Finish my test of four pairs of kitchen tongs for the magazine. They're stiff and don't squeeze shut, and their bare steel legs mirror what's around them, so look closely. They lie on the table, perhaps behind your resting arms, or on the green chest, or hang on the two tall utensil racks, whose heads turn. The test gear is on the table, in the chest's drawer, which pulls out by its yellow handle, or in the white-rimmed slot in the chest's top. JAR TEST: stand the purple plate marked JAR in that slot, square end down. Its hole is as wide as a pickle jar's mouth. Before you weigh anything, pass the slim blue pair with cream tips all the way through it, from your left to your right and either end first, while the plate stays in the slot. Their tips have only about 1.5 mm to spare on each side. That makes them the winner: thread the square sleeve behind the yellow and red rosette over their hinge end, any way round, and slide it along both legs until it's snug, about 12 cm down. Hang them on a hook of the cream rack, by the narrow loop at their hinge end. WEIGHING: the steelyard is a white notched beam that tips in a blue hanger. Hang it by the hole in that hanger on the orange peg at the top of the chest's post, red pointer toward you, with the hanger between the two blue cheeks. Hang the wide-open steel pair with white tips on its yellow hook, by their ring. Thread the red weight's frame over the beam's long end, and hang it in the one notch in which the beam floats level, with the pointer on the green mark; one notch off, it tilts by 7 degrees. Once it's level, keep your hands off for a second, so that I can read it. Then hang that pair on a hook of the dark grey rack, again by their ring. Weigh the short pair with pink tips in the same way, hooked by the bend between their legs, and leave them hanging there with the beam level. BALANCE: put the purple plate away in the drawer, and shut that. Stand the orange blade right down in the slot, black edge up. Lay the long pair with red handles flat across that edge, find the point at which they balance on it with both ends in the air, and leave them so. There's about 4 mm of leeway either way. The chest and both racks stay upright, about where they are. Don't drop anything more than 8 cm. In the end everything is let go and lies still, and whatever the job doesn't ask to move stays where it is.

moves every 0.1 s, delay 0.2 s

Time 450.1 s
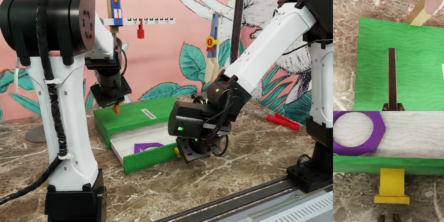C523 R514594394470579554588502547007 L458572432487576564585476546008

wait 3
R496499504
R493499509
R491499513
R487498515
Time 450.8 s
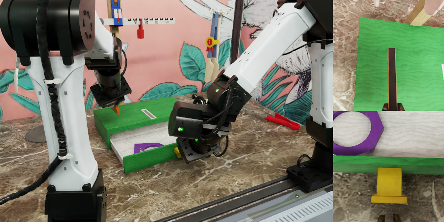C523 R515595394471579554589501546007 L458572432487576564585476546008

R486497512
R486497510499497502500
R486497510499497502500
R486497510499498502500
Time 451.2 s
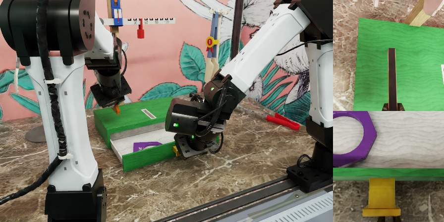C523 R514595399473579555589500545007 L458572432487576564586475546008

R486497510499498502500
R486497509499498502500
R483497515499497502500
R479497522499498502500
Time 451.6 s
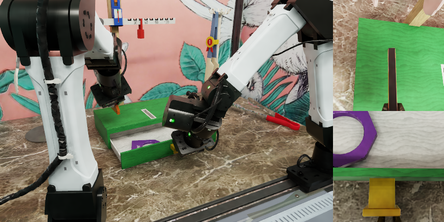C523 R512595402473579555589500545007 L458572432488576564586475546008

R475496528499498503500
R474496530499497503500
R479496520499496503500
R480496518500496503500
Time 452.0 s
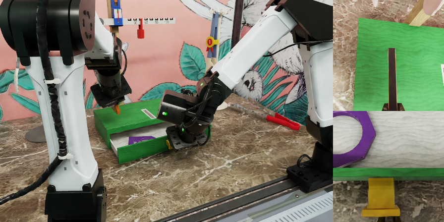C523 R508595409473579555590500544007 L458572432488576564586475545008

R480496516500496503500
R479495518499497503500
R481495514499497504500
R482494511499497504500
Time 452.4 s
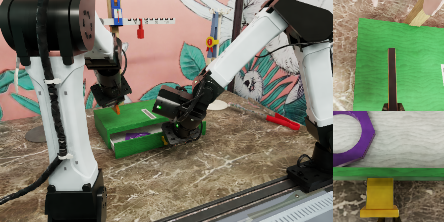C523 R505596415474580555589499545007 L458572432488576564586475545008

R484494509500497504500
R483494510500497504500
R483494510499497504500
R483494511499497504500
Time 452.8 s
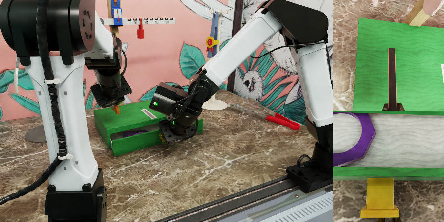C523 R503596419474580554589499545007 L458572432488576564586475545008

R483494510499498504500
R483494510500498505500
R485494507500497505500
R487494504500497504500
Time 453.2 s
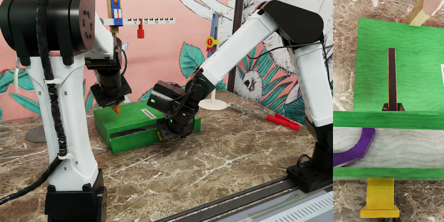C523 R502596422474580554589499545007 L458571432488576564586475545008

R487494503499498504500
R487494503499498505500
R488494503499498505500
R488494502500498505500
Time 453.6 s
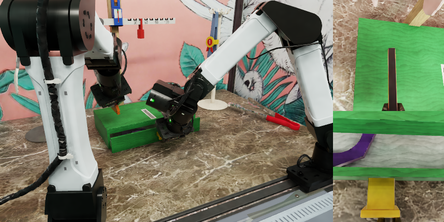C523 R501596422474580554589499545007 L458571432488576564586475545008

R489494502500498504500
R490495501500498504500
R493496501500499503500
R496498501
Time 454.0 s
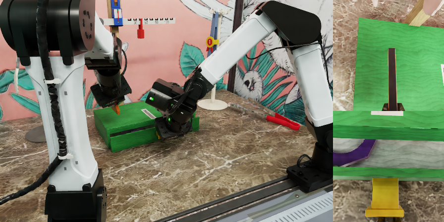C523 R500595423472580553588500547007 L458571432488576564586475545008

hold
hold
hold
hold
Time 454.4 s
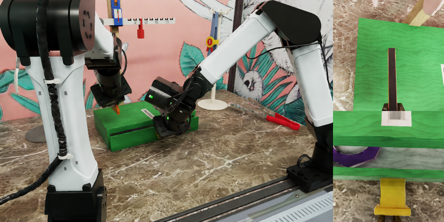C523 R498594423469579553588503547007 L458571432488576564586475545008

hold
R500500502
R498500505
R497500507
R498501508
R498501507
R499502507
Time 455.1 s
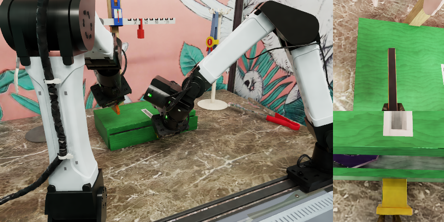C523 R497594424469579553588503547007 L458572432488576564586475545008

R498502508
R498502508
R498502509
R498501510
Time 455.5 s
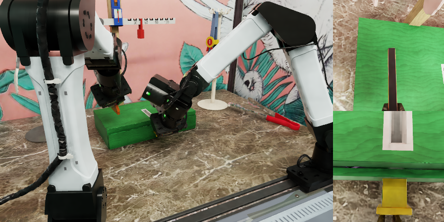C523 R496594426469579553588503547007 L458572432488576564586475545008

R500500500
R500500500500500500500
hold
hold
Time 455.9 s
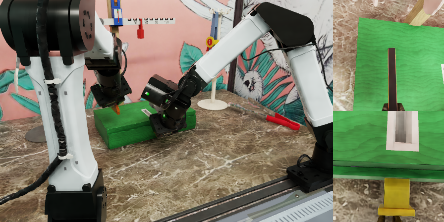C523 R495595426469580551587502548007 L458572432488576564586475545008

R503496495
R506492490
R510488485
R514485482
R517484479499501501500 L513501507
R520487479498500502500 L527501514
R522492483 L532501518
R522497488495500505500 L534502523499498499494
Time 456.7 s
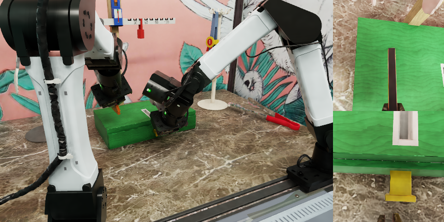C523 R496591423467579552587505549007 L460572432488575564586476545008

R519498490493500510500 L532504523498496499494
R517500491492499512500 L527505520498495500494
R512496495489498517500 L529507517497495500494
R509494500487498521500 L528509516497495500494
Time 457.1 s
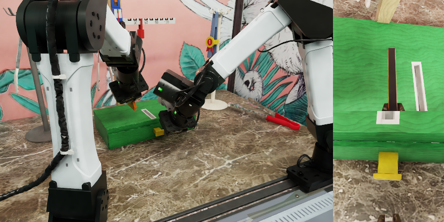C523 R502590421463579549587510549007 L473570439491574566587474542008

R508490504485498524500 L523510514497495501494
R503487505484496526500 L518511511497496501494
R497484505484494527500 L510512507496495501494
R495484504484493527500 L507512506497496501494
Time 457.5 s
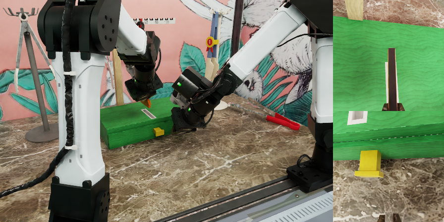C523 R507590424450576541584530546007 L483571444491574567586473542008

R494484502484492527500 L504513505497496502494
R495483501484492527500 L502515503497497502494
R496481501484492527500 L501516503497497502494
R498480501484491528500 L500516503498498501494
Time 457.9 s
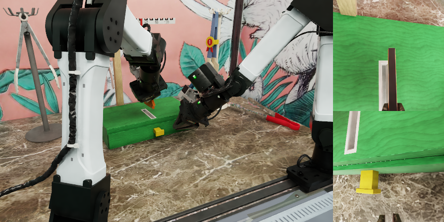C523 R508588430433567531573555540007 L485572446490575566586473544008

R499481499484491527500 L501514503
R500486496485491523500 L501513503
R500491492487491519500 L500514502497498501494
R501492490489491516500 L500515501497498502494
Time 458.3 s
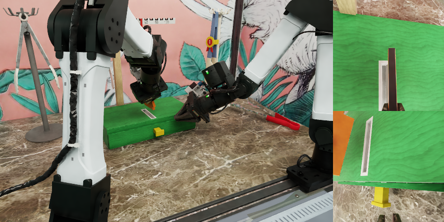C523 R509583437417551523556576533007 L485573446489575566585473544008

R502493490490492514500 L500515501497498502494
R504494491491493512500 L500511501498499501494
R504495491491493511500 L501504501
R505496491491493510500
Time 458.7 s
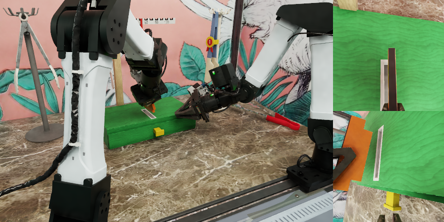C523 R510581439409539516542586528007 L485576446488576564585475546008

R504498489492494507500 L500498501
R504500487494495505500
R503502485495495502500
R503504486495496501500
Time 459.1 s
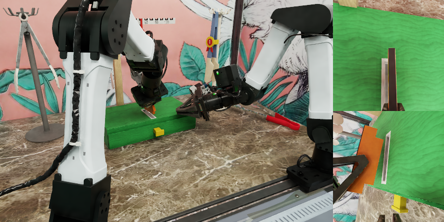C523 R510579441406531512533591525007 L485577446488576564585475546008

R503506487496496500500
R504506488496496500500
R503506490496497499500
R502504494498498500500
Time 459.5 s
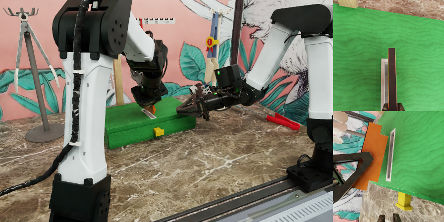C523 R510578439405530510531592524007 L485577446488576564585475546008

R501502497
R500502498
hold
hold
